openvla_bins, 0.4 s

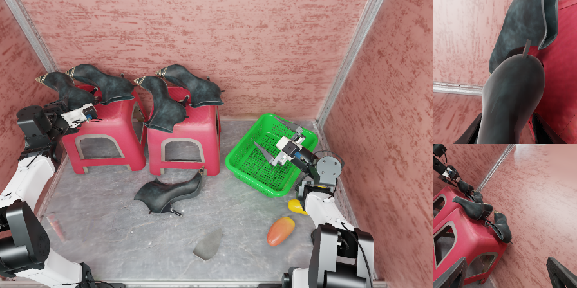R 148 -34 722, -76 -62 18, 60 -78 -16, 86. L -479 -126 829, -4 -68 73, 22 71 67, 54. Camera 891, 1 -63 -78

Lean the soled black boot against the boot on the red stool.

128 128 128 128 128 128 235 128 133 133 124 129 129 33
